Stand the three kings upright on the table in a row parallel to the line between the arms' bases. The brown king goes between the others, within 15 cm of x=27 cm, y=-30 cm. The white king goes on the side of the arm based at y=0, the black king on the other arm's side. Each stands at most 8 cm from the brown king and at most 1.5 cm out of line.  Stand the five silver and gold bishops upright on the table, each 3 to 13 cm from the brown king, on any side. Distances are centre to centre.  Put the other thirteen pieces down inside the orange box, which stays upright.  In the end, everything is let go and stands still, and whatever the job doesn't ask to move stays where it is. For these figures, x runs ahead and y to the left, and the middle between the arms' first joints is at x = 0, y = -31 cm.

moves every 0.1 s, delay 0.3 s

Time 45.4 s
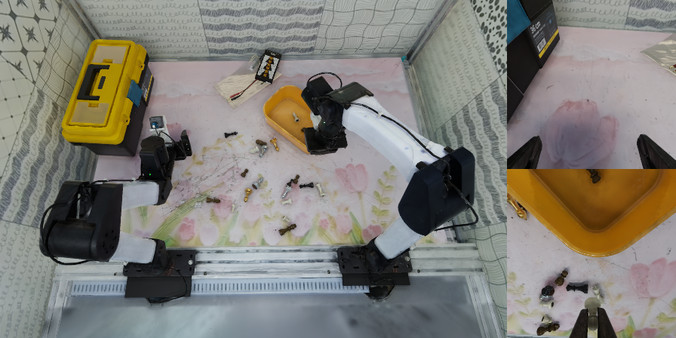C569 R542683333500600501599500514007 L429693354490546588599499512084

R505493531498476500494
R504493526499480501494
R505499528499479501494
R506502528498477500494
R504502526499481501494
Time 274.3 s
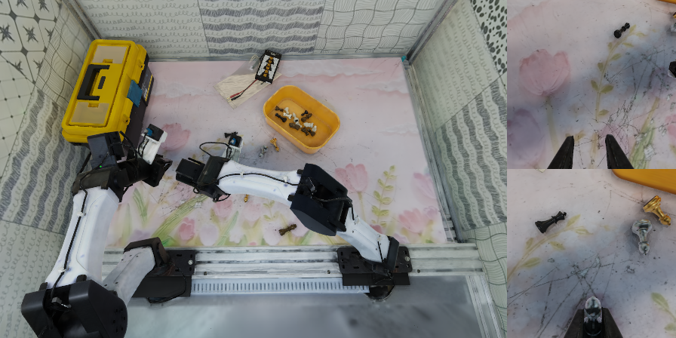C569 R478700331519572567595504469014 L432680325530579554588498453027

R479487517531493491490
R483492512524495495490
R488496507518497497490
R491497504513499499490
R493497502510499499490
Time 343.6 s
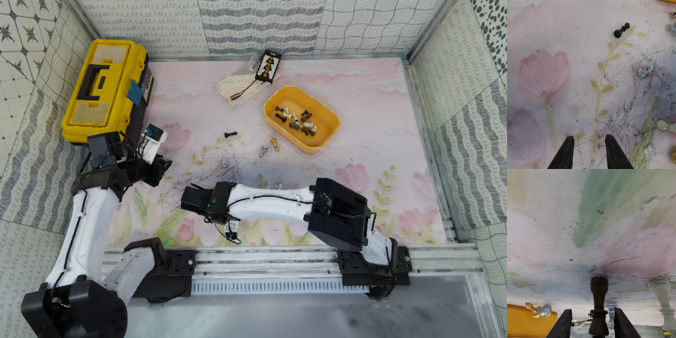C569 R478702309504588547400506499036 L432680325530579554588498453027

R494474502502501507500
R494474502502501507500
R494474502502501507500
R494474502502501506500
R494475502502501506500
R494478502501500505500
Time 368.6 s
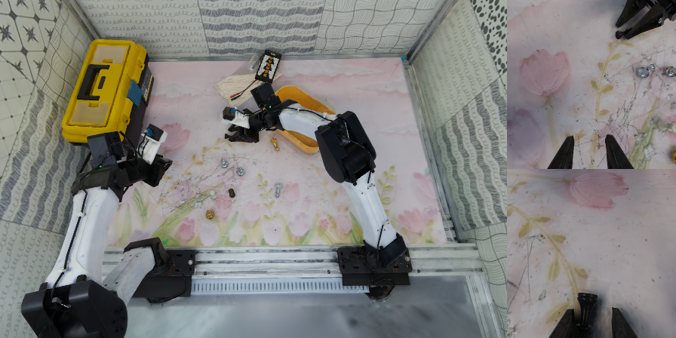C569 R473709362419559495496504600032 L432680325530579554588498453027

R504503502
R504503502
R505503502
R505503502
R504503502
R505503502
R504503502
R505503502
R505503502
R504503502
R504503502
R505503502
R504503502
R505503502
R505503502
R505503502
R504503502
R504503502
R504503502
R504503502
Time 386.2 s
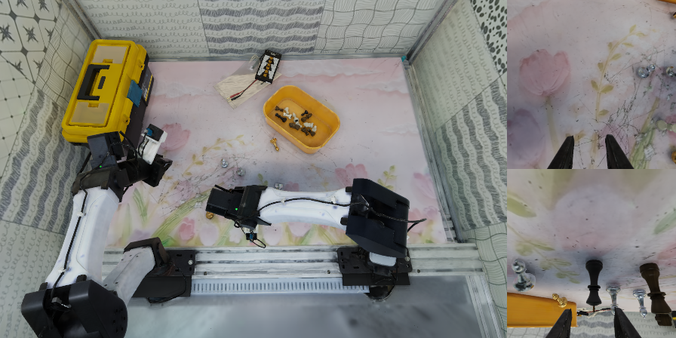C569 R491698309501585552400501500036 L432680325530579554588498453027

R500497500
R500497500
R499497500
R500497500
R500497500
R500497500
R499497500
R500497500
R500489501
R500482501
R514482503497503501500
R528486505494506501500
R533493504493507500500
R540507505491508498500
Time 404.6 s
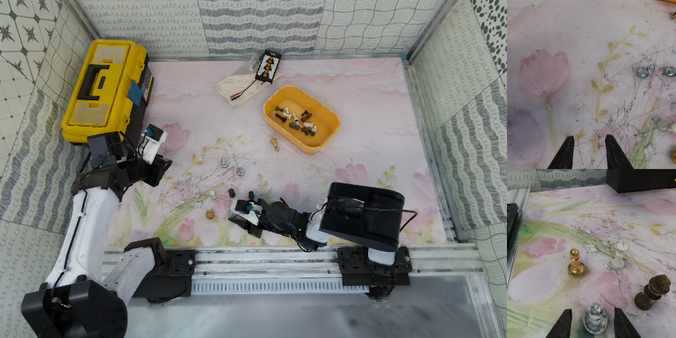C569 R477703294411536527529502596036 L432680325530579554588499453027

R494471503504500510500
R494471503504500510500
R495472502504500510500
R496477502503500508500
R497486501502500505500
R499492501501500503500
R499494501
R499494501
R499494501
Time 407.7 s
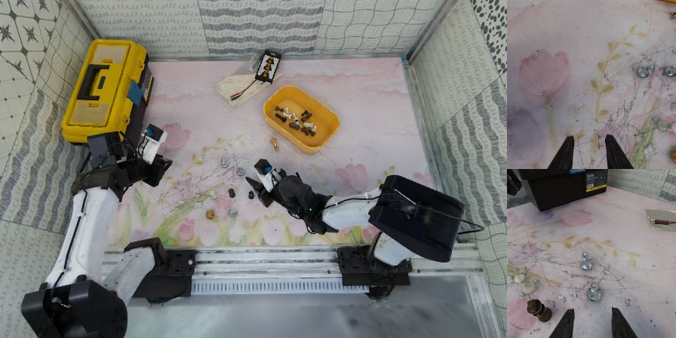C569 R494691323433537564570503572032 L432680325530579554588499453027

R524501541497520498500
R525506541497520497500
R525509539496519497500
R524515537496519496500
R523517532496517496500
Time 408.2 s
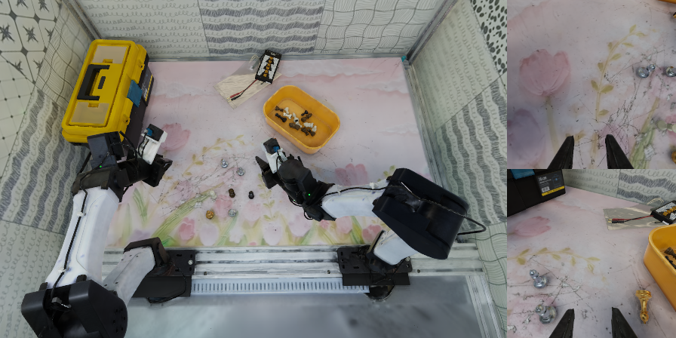C569 R502689338450539577584503554032 L432680325530579554588499453027

R520516530496516496500
R516513522497512497500
R512513517498509498500
R510516513498507498500
R509517513498507498500
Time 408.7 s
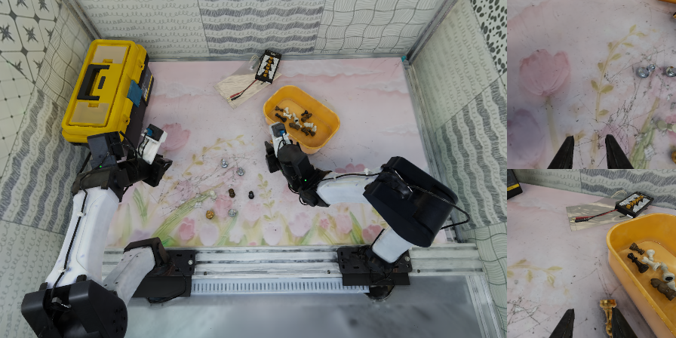C569 R509693349466543584593502537032 L432680325530579554588499453027

R507513513499506499500
R505508513501506500500
R504505512501505501500
R503506511501504501500
R502506510502504501500
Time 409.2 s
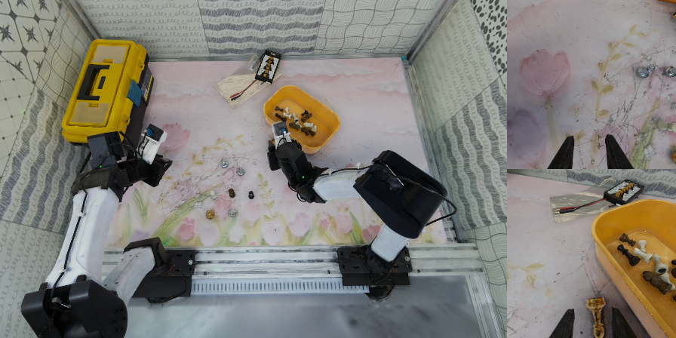C569 R511698351472547584595500532032 L432680325530579554588499453027

R502507510502503501500
R502506509502503501500
R502502508501503501500
R502501508501503501500
R502501507
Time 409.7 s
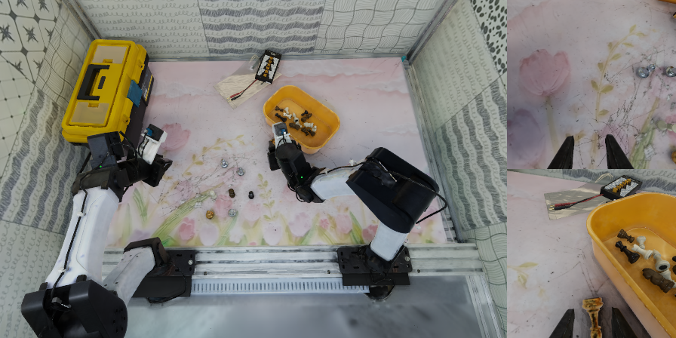C569 R512701352473547584595500531032 L432680325530579554588499453027

R502501507
R502501507
R502501507
R502501507
R502501507
R502501505
R501500502
hold
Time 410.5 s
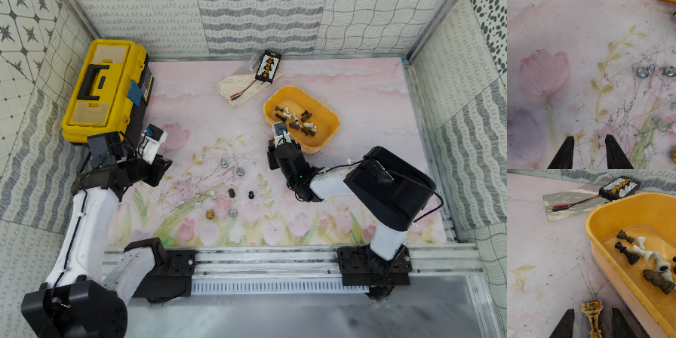C569 R512701353474546585596500529031 L432680325530579554588499453027

hold
R500507500500502500509
R500512499500504500509
R499516497500506500505
R500514497501506500500
R497507497501504501500
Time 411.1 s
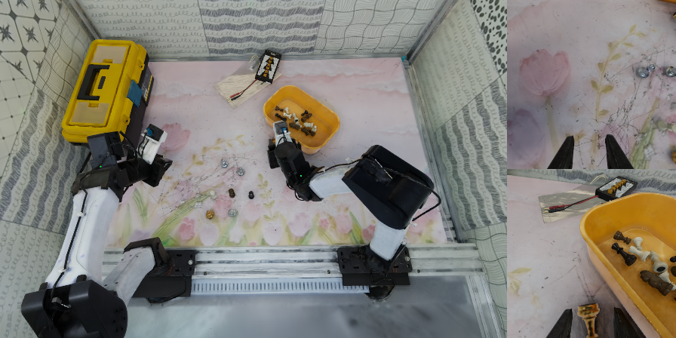C569 R513702354477546586596500526040 L432680325530579554588499453027

R497504499502502501500
R497504500
R496507499
R496507498
R496505498
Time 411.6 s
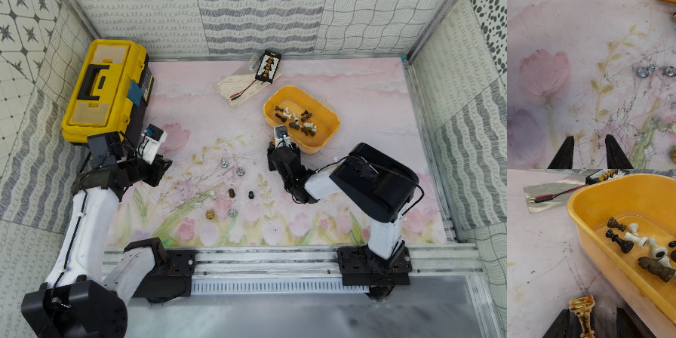C569 R514707354482546587598500521040 L432680325530579554588499453027

R496503498
R496502497
R496502497
R496502497
R497503497
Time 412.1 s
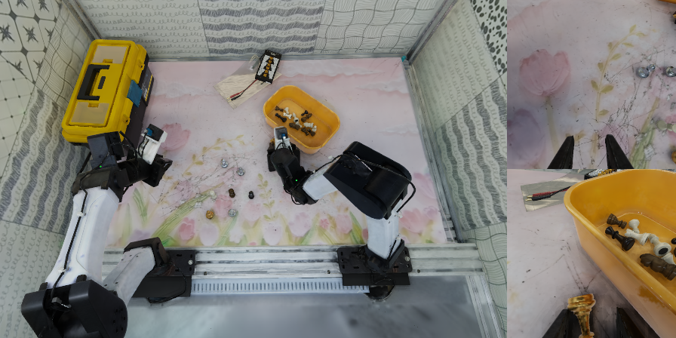C569 R514709354482545587598500520040 L432680325530579554588499453027

R497503497
R497502497
R497502496
R497502496
R497502496
R497502496
R497502496
R497502497
R499502498
R500502499
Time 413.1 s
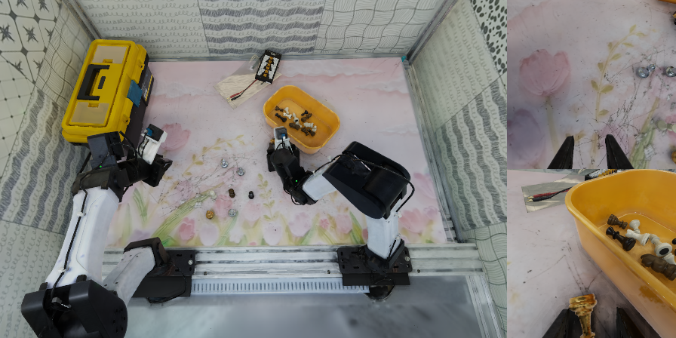C569 R513709354481545588598500521040 L432680325530579554588499453027

R500502499
R500502499
R500502499
R500502499
R500502499
R500502499
R500502499
R500502499
R500502499
R500502499
R500502499
R500502499499500500460
R500502499499500500460
R501502499499500500484
R501502499499500500488
R501502499499500499488
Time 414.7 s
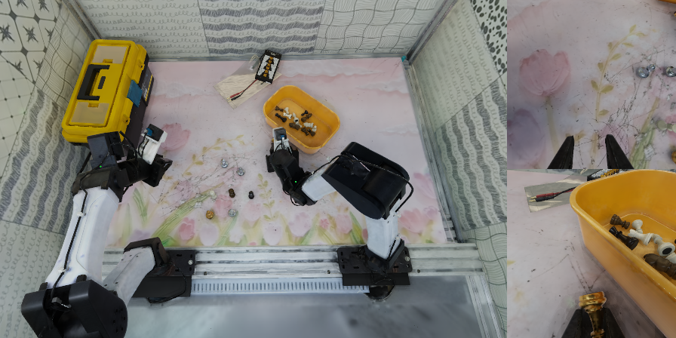C569 R513709353481544588598500521013 L432680325530579554588499453027

R501502499499500499488
R501502499
R501502499
R501502499
R501502499
R501502499
R501502499
R501502499
R501502499
R501502499
R501502499
R501502499
hold
R501502499
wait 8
R501493499
R501485499
R500465496497501501490
R498446494496502503490
R493441489492506508490
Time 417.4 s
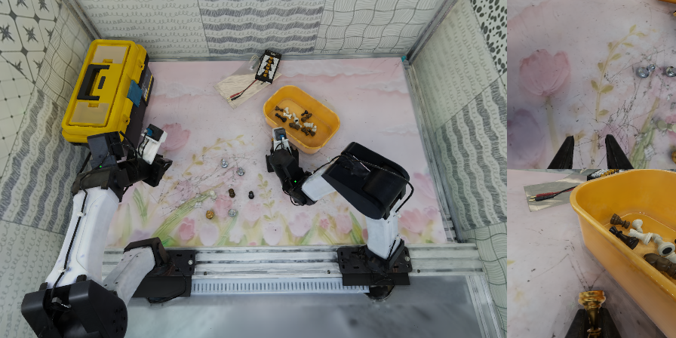C569 R513709353482546587598499521013 L432680325530579554588499453027

R487445485488509512490
R489466479483512512490
R496485473479513510490
R499495470477514509490
R497494470477514510490
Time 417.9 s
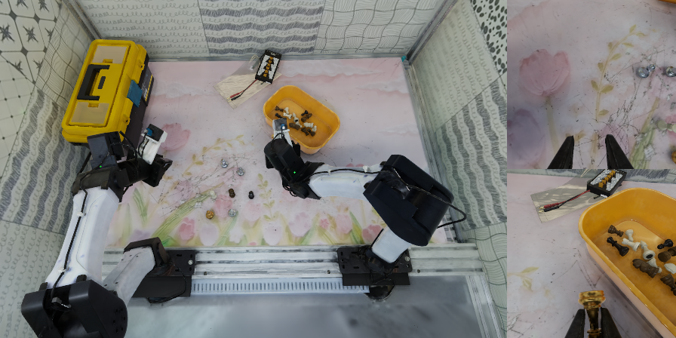C569 R511693348485558580599506515013 L432680325530579554588499453027

R493488472479515513490
R491486473480515514490
R490486473480515514490
R489487473480515514490
R488487473480515514490
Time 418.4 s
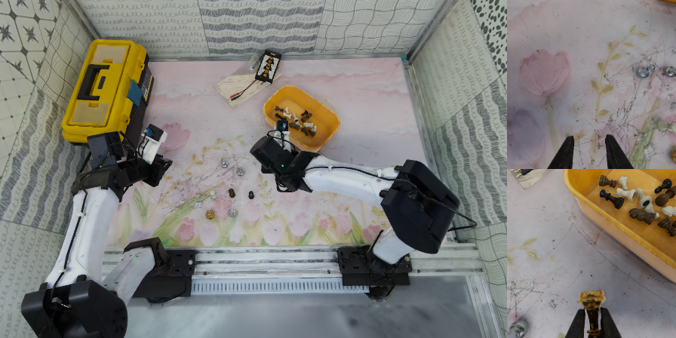C569 R511695335493580559599512495013 L432680325530579554588499453027

R487490473479514513490
R486492472479514513490
R485493472479513513490
R485495472478513512490
R484496472478513512490
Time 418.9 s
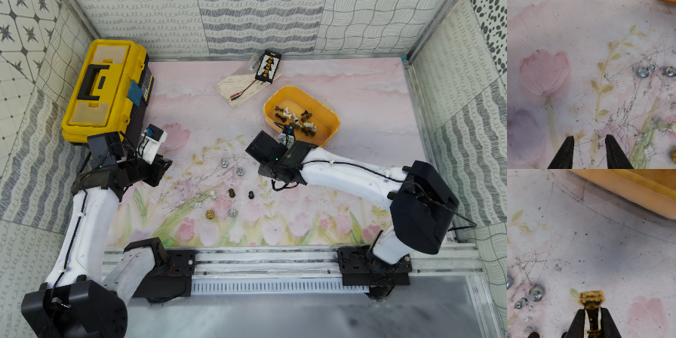C569 R509692324493593536595518473013 L432680325530579554588499453027

R483495473478513512490
R483495474478514512490
R483494475478514512490
R483493475478514513490
R483494475478513513490
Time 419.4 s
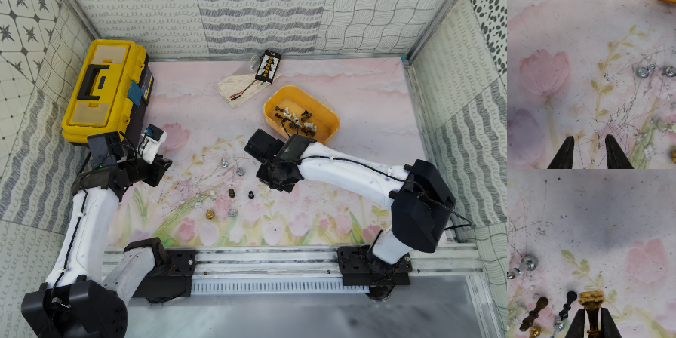C569 R507692311488599508587514453013 L432680325530579554588499453027

R483494476478514513490
R484499476478514512490
R486504475477514511490
R487514478479512511490
R486519485484510511490
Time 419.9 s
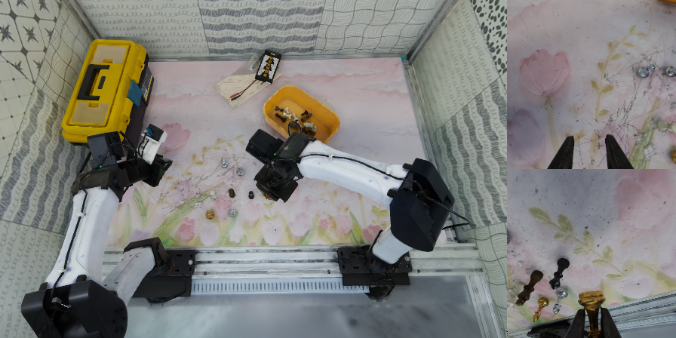C569 R504691300477596483577507437013 L432680325530579554588499453027

R485519492489508510490
R484517499494506509490
R484513505499504509490
R487512507501503508490
R489511508502502507490
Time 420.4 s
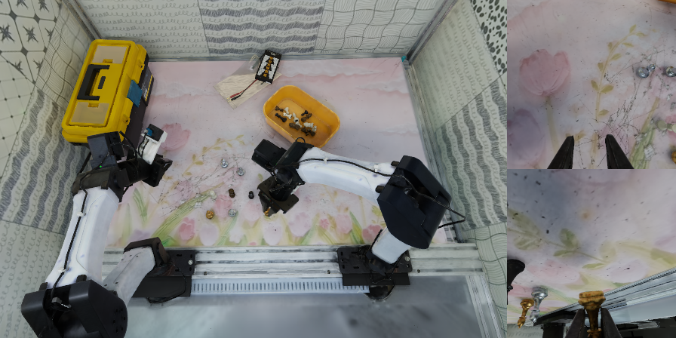C569 R503699291471589464569494428012 L432680325530579554588499453027

R490510508502501506490
R490507508502501506490
R491506508502501505490
R492507507502501505490
R493509507502501505490
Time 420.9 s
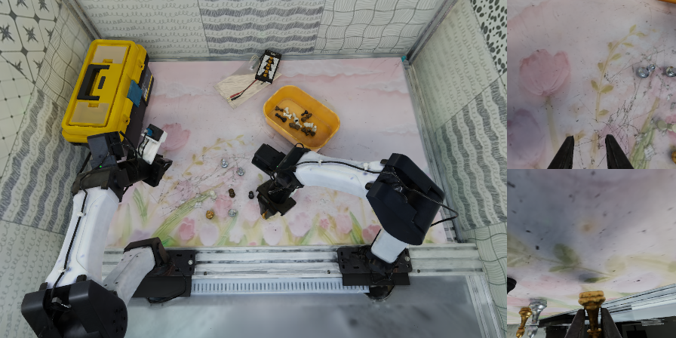C569 R502703291469588464568495427012 L432680325530579554588499453027

R494507506501501505490
R493504507501501505490
R494503507502501504490
R494503507502501503490
R495503507502501503490
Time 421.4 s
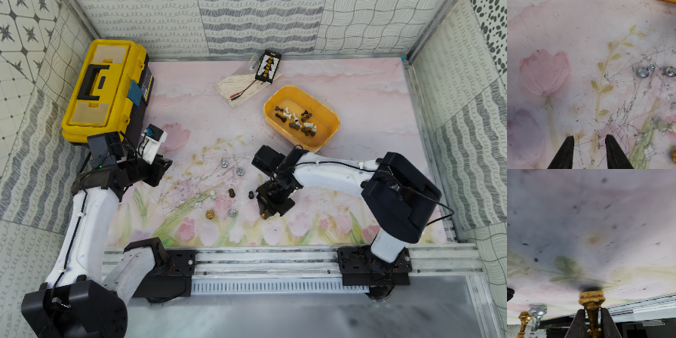C569 R501705291467587464568495427012 L432680325530579554588499453027

R495503507502501503490
R495503507502501503490
R495503507502501503490
R495503507502501503490
R495503506503501503490
R497503505503500502490
R498503504
R500503503
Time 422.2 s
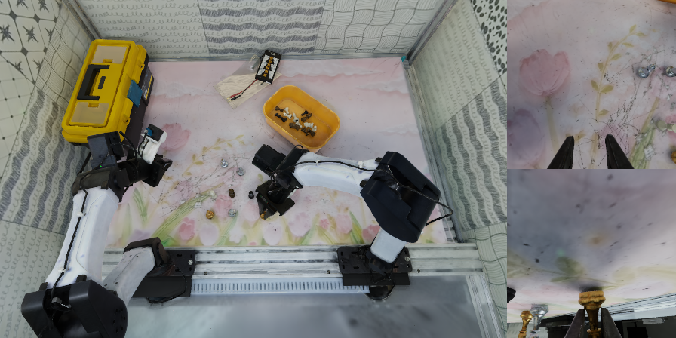C569 R501705291465586463568496427012 L432680325530579554588499453027

R500503502
R501503502
R501503502502500499525
R501503502502500499525
R501503502501500499519
hold
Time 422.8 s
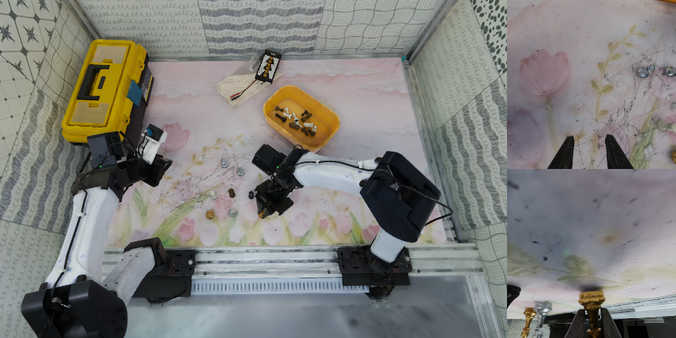C569 R500705292464586464568498426017 L432680325530579554588499453027

hold
R500498501
R500493501
R500488501
R500479501
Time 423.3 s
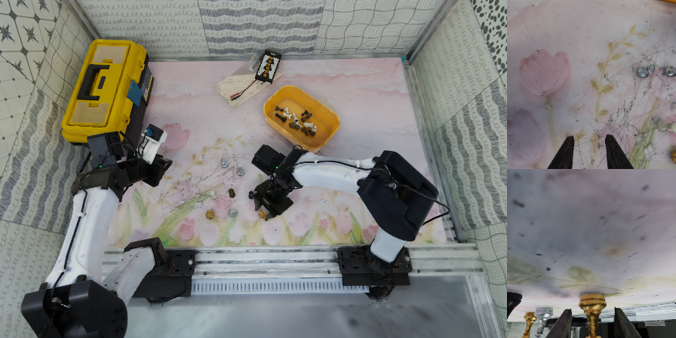C569 R500707292465587465568498426036 L432680325530579554588499453027

R499469502
R497465504502500502500
R497465504503500503500
R499473502503500502500
R500481501
R500485501
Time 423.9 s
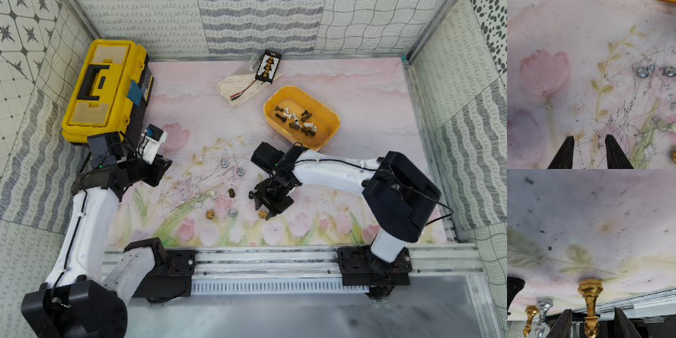C569 R500701292465587464568496426036 L432680325530579554588499453027

R498485502502500502500
R497485503502500503500
R497485503503500503500
R496485503503500503500
R496485503503500503500
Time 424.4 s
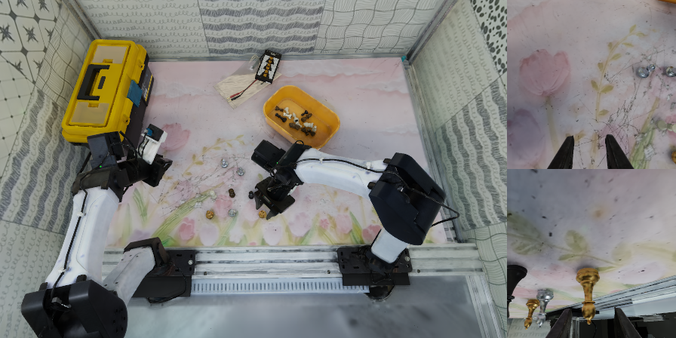C569 R501700292467587463567495426036 L432680325530579554588499453027

R496485503503500503500
R496485503503500503500
R496485503503500503500
R497486503503500503500
R498491502
R500497500
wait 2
